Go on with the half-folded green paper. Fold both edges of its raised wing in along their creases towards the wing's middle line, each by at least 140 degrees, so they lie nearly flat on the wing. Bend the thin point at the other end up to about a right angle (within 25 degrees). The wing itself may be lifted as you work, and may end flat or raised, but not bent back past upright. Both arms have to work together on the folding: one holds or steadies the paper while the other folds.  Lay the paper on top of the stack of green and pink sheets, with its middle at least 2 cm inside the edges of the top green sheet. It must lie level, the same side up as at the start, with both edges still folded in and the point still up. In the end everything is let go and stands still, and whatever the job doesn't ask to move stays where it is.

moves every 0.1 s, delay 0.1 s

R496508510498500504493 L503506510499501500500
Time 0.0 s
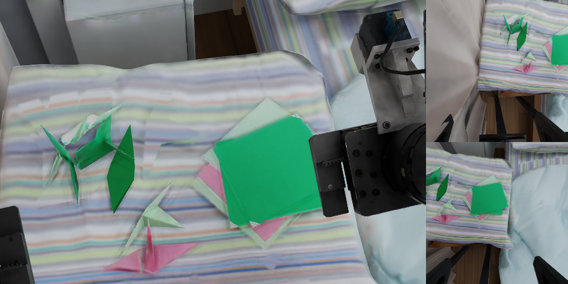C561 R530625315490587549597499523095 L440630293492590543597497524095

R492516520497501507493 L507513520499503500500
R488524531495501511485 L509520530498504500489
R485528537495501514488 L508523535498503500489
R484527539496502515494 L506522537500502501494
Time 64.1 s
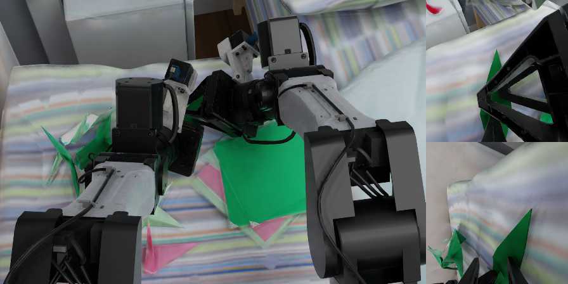C561 R484698372424561523563578502033 L483701366525571566594500465000

R502507496497501498500 L501506497
R502497496497501498500 L501506497
R502488496497501498500 L501506497
R503487496497501498500 L501505497
R504479496498501498500 L500499496
R506470496 L500492495
R508464496 L499487494
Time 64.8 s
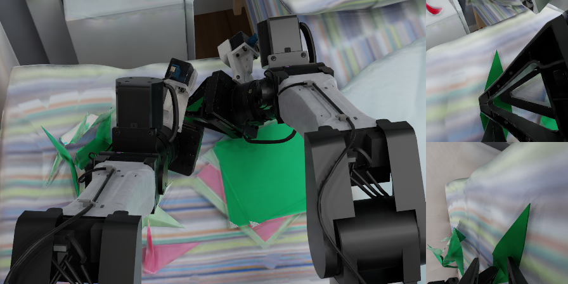C561 R485698370424562520563577499033 L483701366525571566594500465000

R510459498 L499482493
R508459503505500500500 L499483493
R504460506507499502500 L499483494
R501459509509499503500 L499483496
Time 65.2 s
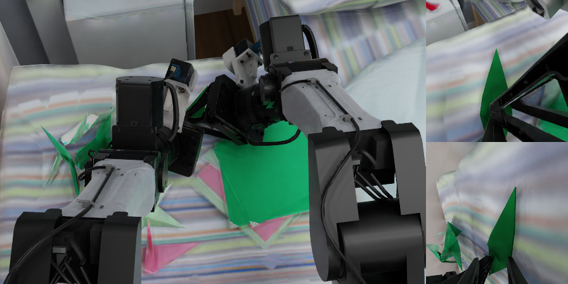C561 R487699367428567517567574492033 L484701365525573564593499464000

R499457512511498503500 L499483497
R498457513511498504500 L499483498
R498457514512499504500 L498483499
R497458515513499504500 L498483503504500500500
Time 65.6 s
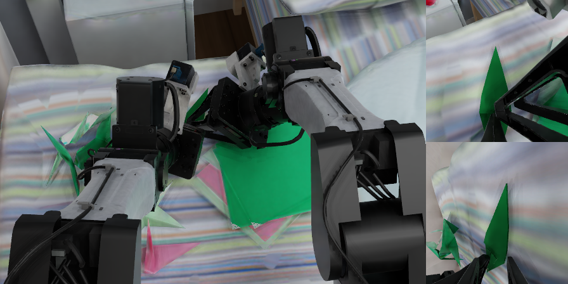C561 R488699365428568514567573490033 L484700363525575562593498464000

R496460515513499504500 L498484505505500500500
R496469513511499504500 L498488506505500500500
R497482510507499503500 L499494505504500500500
R498496505503499502500 L499498504
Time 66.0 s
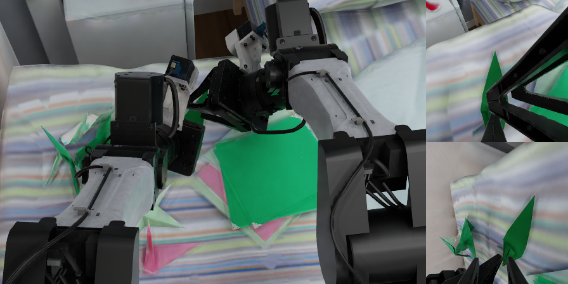C561 R487689368427566520566575496033 L484697363525574563593499464000

R499503501 L500499504
R500505499 L500498504
R500506499 L500498503
R501506499
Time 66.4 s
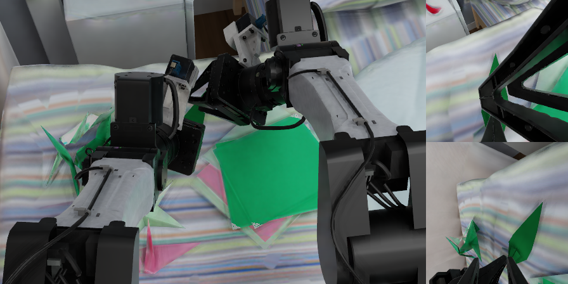C561 R487687369426563521565576500033 L484696364525573564593499464000

R501506499
R501506499
R501506499
R501506499
R501506499
R501506499
R501506499
R500505499
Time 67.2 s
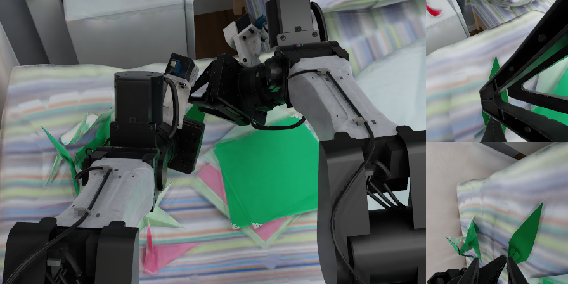C561 R487687369425563521565576500033 L484696365525572565593500464000

R500503499
hold
R512500503 L501502501495500502516
R524500506499502500500 L501502503491500504516
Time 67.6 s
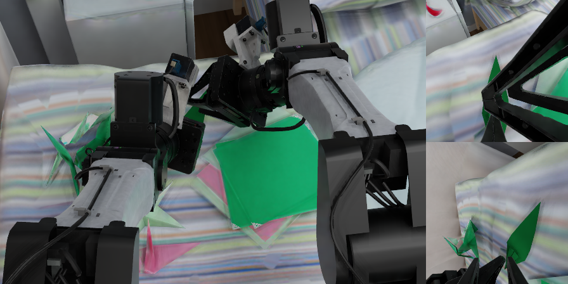C561 R487688369426563521565576499033 L484696364525572565593499464002

R533499508499502500485 L501503505485500506538
R532498507499502500485 L500509504481499508527
R523497504499500500492 L500522496478499508514
R515498501499499500481 L498532487477499508509
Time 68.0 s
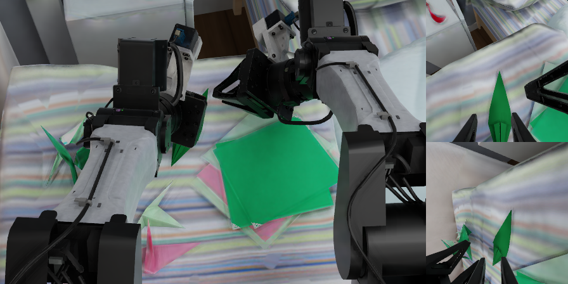C561 R498688373427564524565576497019 L485689371523576561593501464041

R511498499499498501481 L496534483478499508509
R508499498499499501495 L495530485480499507505
R508498499 L496524488484499506500
R509498500 L497520490486499506500
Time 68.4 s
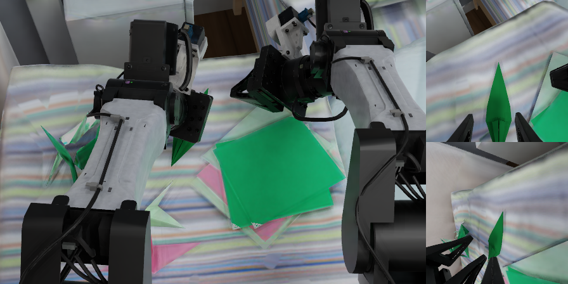C561 R501688374427564524565576497000 L485693370519584550593500464049

R508498501 L497519490487500505500
R506498500 L498519491488500505500
R502498499 L497521490485500506500
R500498498 L497523490482500507500
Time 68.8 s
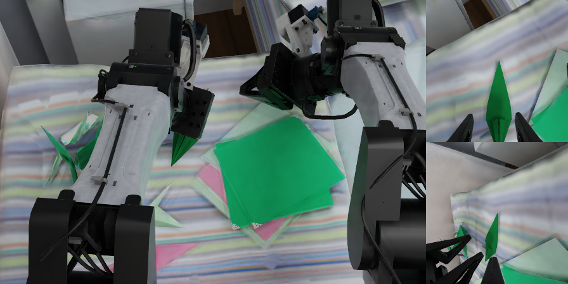C561 R505688375427564524565576497000 L485694370517588544593500464049

R498498498 L498522490485500506500
R498498498 L497522485487500505500
R498498498 L496521481488499504500
R498498498 L496518487491499503500
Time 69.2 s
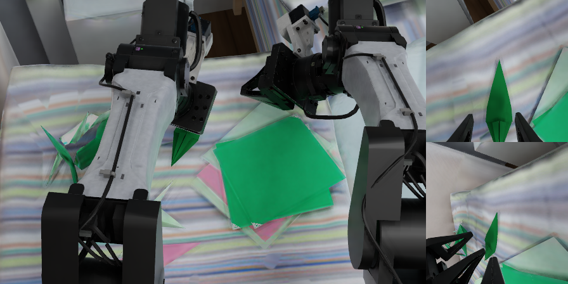C561 R505688375427564524565576497000 L485695370514592536593500464049

R498498499 L497516491493499503500
L497515493494499502500
L498514494495500502500
L499509495497500501500
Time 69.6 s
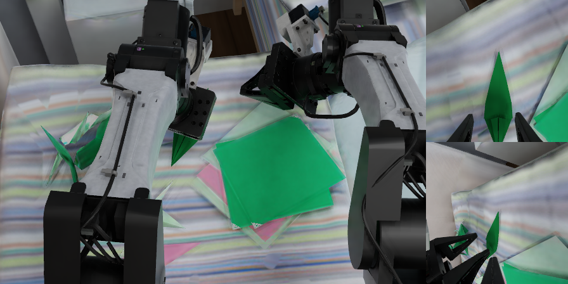C561 R505687375426563523565576497000 L484698368513594532593500464049

L499503498
hold
hold
hold
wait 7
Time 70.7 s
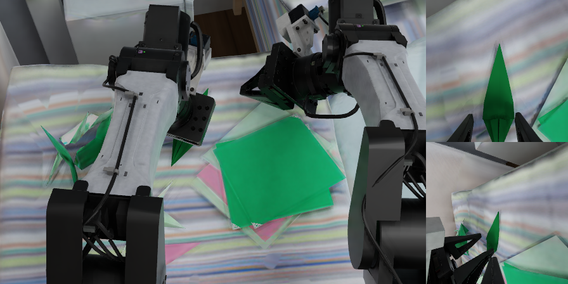C561 R505687375426563523565576497000 L484700367512595530593499464049

L500497501
L501497501
L500497501
L500497501
L500497500
L500497500
L501499498498500501500
L502500495497501502500
L502501494497501502500
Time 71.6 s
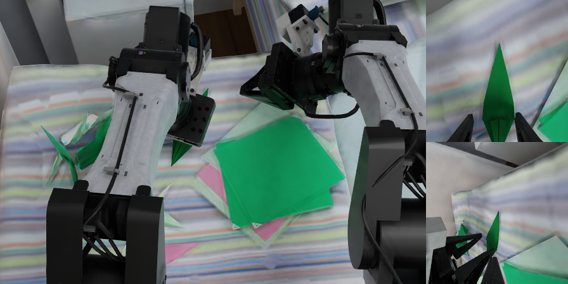C561 R505687375426563523565576497000 L484700367512595529593500464049

L501504493497501501500
L500503495
L499503495
L499503496
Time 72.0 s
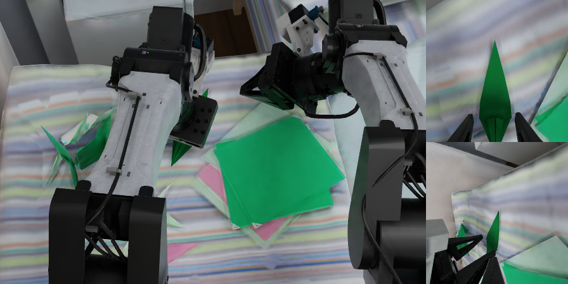C561 R505687375426563523565576497000 L485700366511595528593500463049

L498503496
L499503496
L499503496
L499502496
L499502497
L499502498
hold
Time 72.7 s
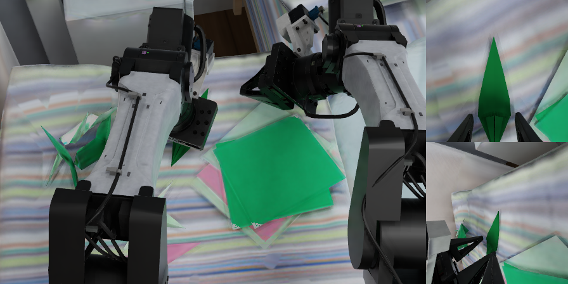C561 R505687375426563523565576497000 L485701365511596527593499463049

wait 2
L499502500
L499504501500499500500
L499506501
L500508500
L500510500
L500511501
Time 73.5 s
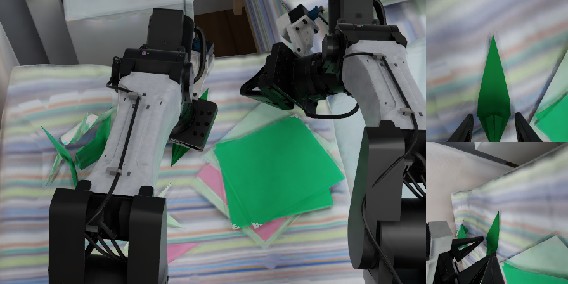C561 R505687375426563523565576497000 L485701364511596526593499463049

L500509503
L501509504
L501509503
L500509502
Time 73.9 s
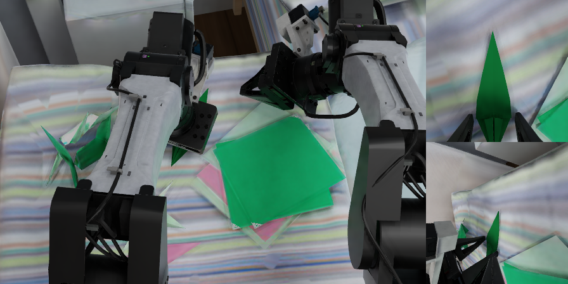C561 R505687375426563523565576497000 L485702364511596526593499463049

L500509502
L500509501
L500509501
L500509501
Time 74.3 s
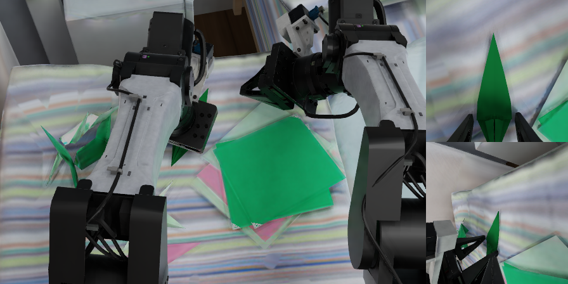C561 R505687375426563523565576497000 L485702365511596527593499463049

L500509500
L500508499
L500508498
L499508497
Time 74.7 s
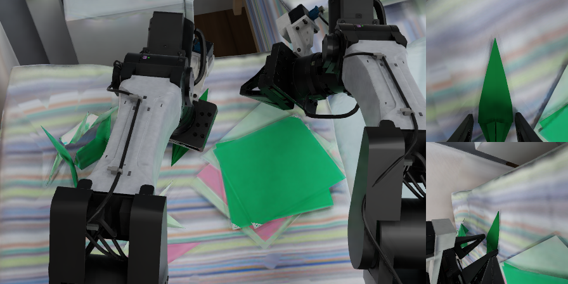C561 R505687375426563523565576497000 L485702366511595529593500463049

L500500500500500500500
hold
L500499499
hold
L500500500500500500483
L500500500500500500483
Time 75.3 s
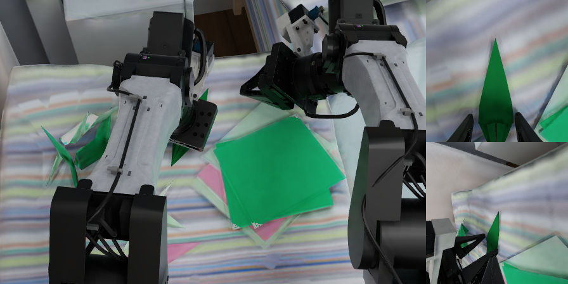C561 R505687375426563523565576497000 L485702366511595529593500463049

L500500499500500500491
L501500499499500500495
L501500499499500500495
L500500499499500500495
R505501497500502503500 L500493497499500500505
R510500495500505506500 L500485496
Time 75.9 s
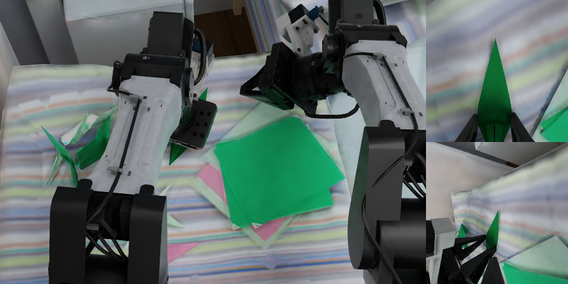C561 R505687375426563523565576497000 L484703366511595529593501463038

R517500490500508512500 L500474493499502500500
R523491490501511516500 L500462491499504500500
R524479492506513518500 L504452488500506500500
R520470497510512518500 L507444488502507499500
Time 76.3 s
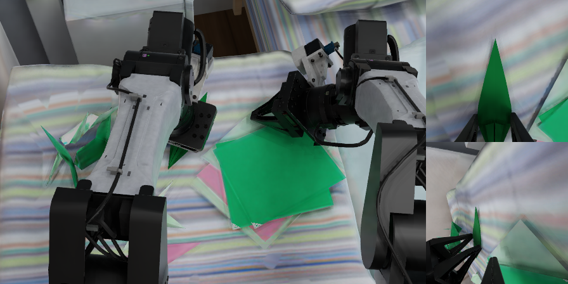C561 R510697369423558525556581484000 L484702364510596525593500463038

R511466502511508513500 L507445494504507499500
R500470506511507512500 L513447496507507498500
R494476505509506511500 L517454496507507498500
R491480502508506510500 L519461493506507498500
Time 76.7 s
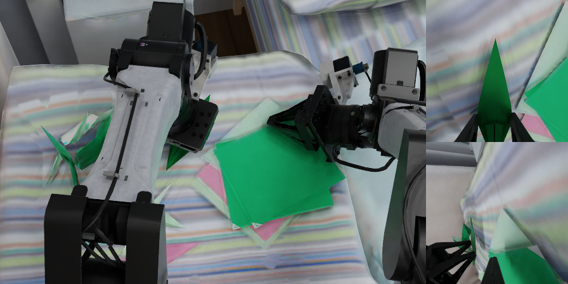C561 R515696367419548535544588481000 L485696360511597521591499459038

R492480504508505509500 L517466492505506498500
R493476506508504506500 L512470495505504498500
R493473508508503505500 L509471497505504498500
R492475507508503505500 L509471498506503498500
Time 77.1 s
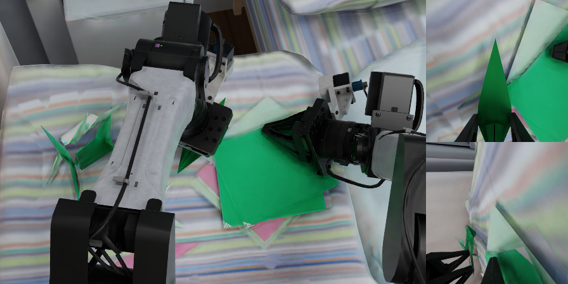C561 R513698365418540541534591479000 L490693357512597521589498455038

R491478505507503505500 L510471498506504498500
R491479504506502505500 L512470498506504498500
R491481504506503505500 L513469500507504498500
R493482503505502503500 L510470502507503498500
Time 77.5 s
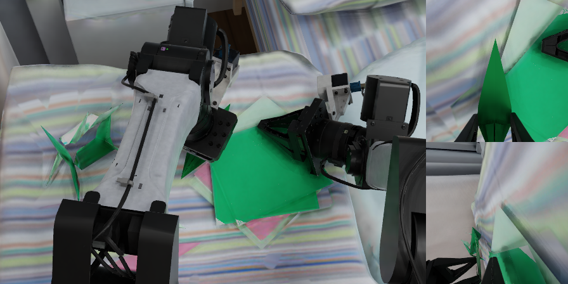C561 R511697366418535544530593480000 L491694355512597519589498454038

R495483503504501502500 L507470503507503498500
R497484503504500501500 L504470505508502498500
R497485502504500500500 L503470506508502498500
R497485502504500500500 L503470506508502498500
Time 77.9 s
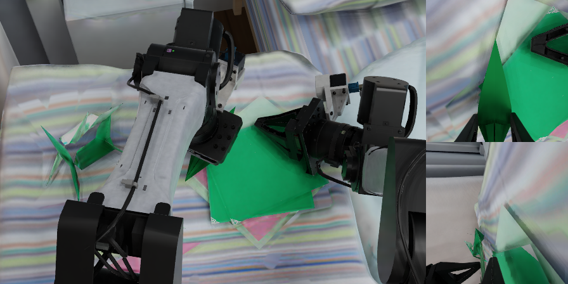C561 R510696367418533546527594481000 L493694354513598518588497453038

R497486501503500500500 L504469508508502498500
R498487501503500500500 L504472507508502498500
R499488501503500500500 L503480506506501498500
R500491502 L502491504503501499500
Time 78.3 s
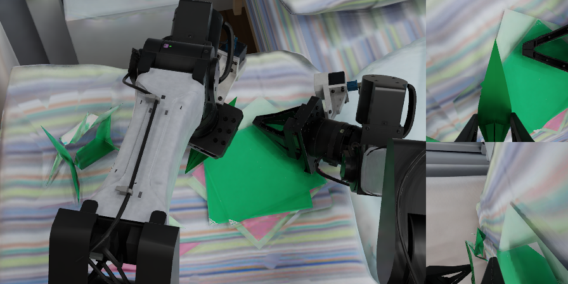C561 R510695367417532546527595481000 L493688355514597522588499452038

R500496501 L502501502
L501505500
L501505500
L500505500
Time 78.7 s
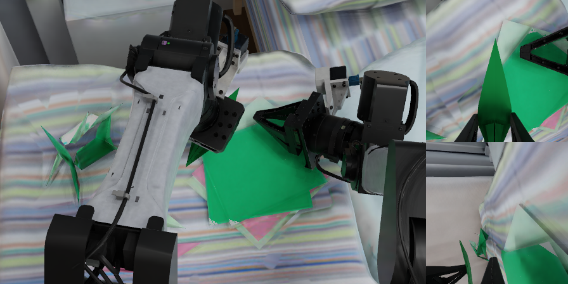C561 R510692367417531547527595484000 L493685356515595526587500451038

L500505500
L500505500
L500506499
L500507499
L499507498
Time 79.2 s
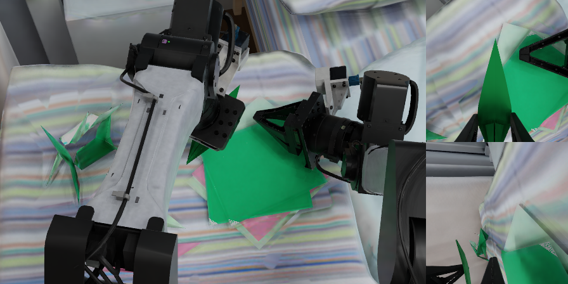C561 R510692367417531547527595484000 L494684356515595527587500451038

L499507498
L499504498
hold
hold
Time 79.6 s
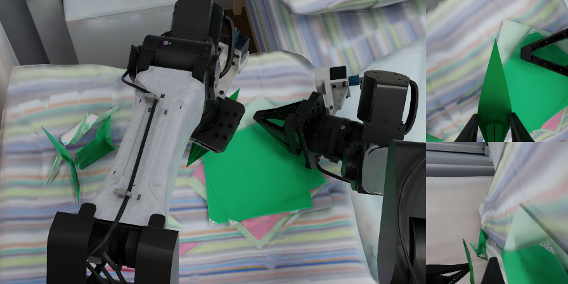C561 R510692367417531547527595484000 L494686356515596525587500451038

hold
R501492497 L500493496
R501483495 L501486494
R502475494 L501478493
R502469494 L502470493
R502478496 L502472496
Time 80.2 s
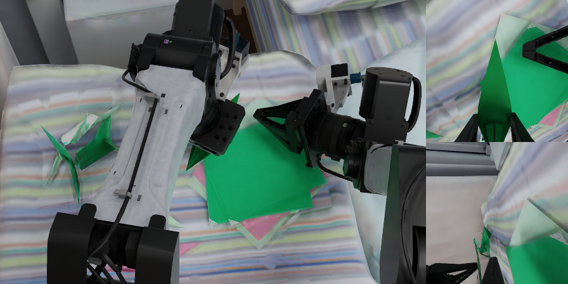C561 R510688366417531547527595484000 L494685354514596523587499451038

R502490496 L501476497
R502501496 L500479498503499500500
R502504497 L500480500504499499500
R502503497 L500479501504499499500
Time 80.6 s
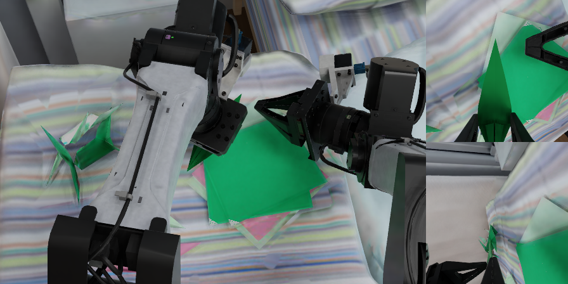C561 R510683366417531547527595484000 L494684353514597521587498450038

R502502498 L500480502504499499500
R502502498 L500485501504499500500
L500492501
hold
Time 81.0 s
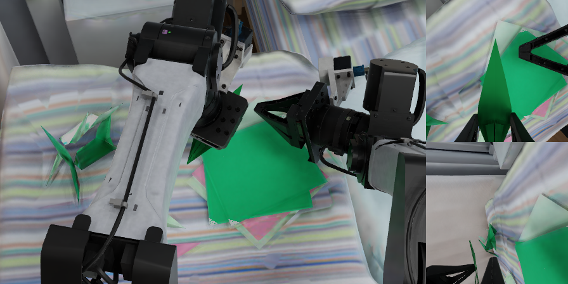C561 R509684365417532546527595483000 L494678354515596525587499450038

L499506500
L498508500
L498508500
L499506501
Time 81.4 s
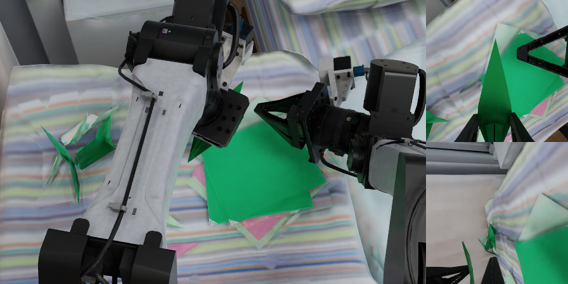C561 R509684365417531546527595484000 L494677353515595526587500451038

L499504502
L500503502
L500503501
L500503501
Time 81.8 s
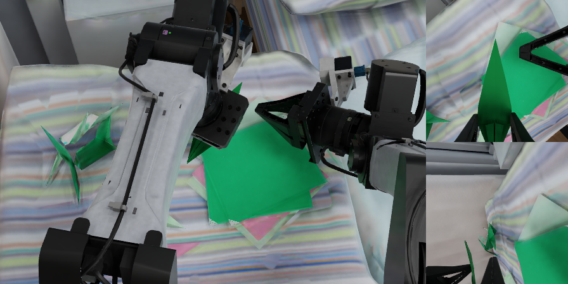C561 R510684365417531546527595484000 L494678353514596526587500451038

L500503500
L500503500
L500503500
L500503500
L500503500
L500503500
L500503500
L500503500
L500502500
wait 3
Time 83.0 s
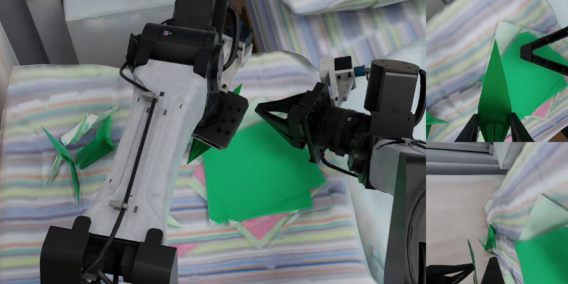C561 R510684365417531546527595484000 L494678354514596525587500451038

hold
R488499507
R477499513
R472496518
R470494523
R481489520
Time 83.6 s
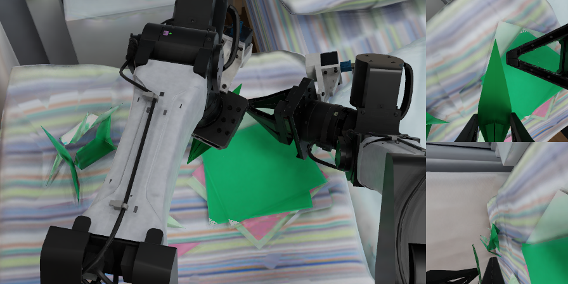C561 R503682366416531544526595484000 L494678354514596525587500451038

R493487515500504499500
R496482508500503499500
R496477504 L502500499
R494473500
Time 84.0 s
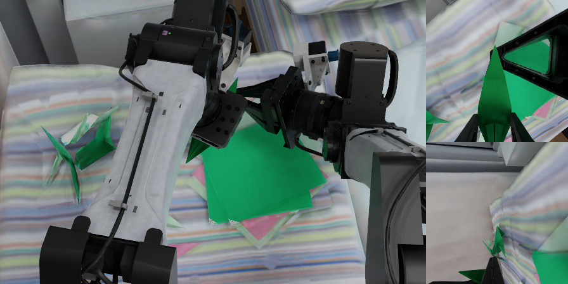C561 R501680368416531545526595483000 L494678354513596526587501451038

R492470497
R492476498
R494488499
R497498501
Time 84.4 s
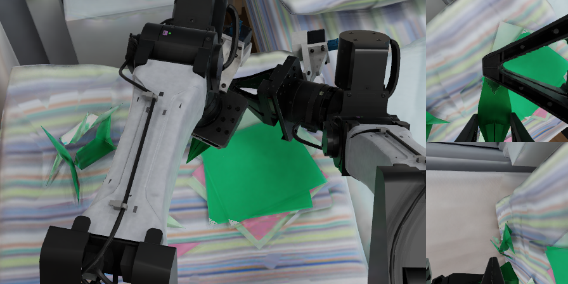C561 R499673367416530545526595486000 L494678354514596526587501451038

R499501501498503499500
R498500501498502499500
R498500502
R498498502
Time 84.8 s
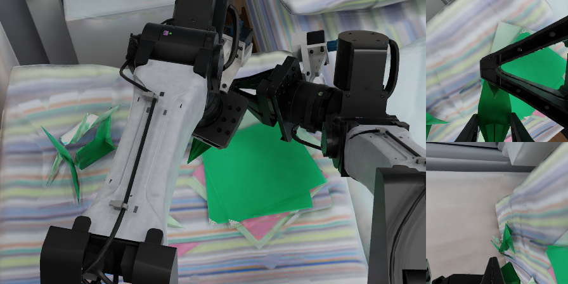C561 R499673367417531546527595484000 L494678354514596525587500451038

R499497502
R500496502
R500495502
R500495502
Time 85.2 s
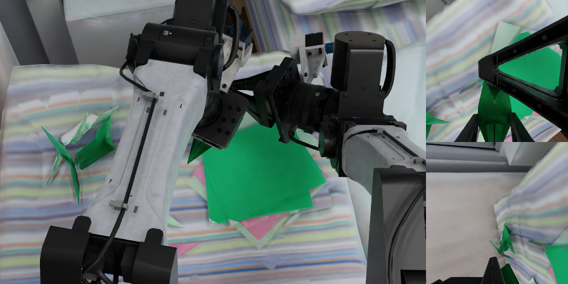C561 R498674367417532546527595482000 L494678354514596525587500451038

R500495501
R500496501
R500496501
R500497501
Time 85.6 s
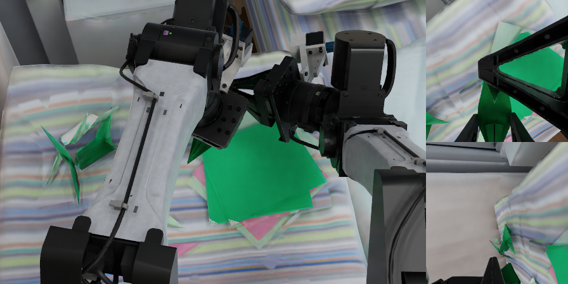C561 R498673367417532546527595483000 L494678354514596525587500451038

R500498501
hold
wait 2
R504499504
R509498508
